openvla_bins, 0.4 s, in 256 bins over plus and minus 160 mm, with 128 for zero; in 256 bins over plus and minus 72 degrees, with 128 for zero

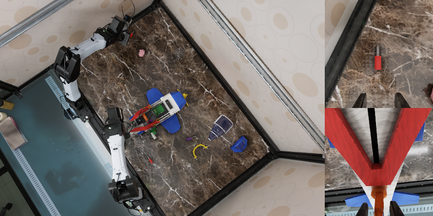R -206 123 1203, -3 16 99, 45 88 -12, 25. L -210 -419 1334, 24 -31 92, 86 51 -5, 32. Camera 1346, 0 -15 -99

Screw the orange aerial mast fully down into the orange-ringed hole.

127 128 128 129 117 57 72 128 128 128 128 128 128 87
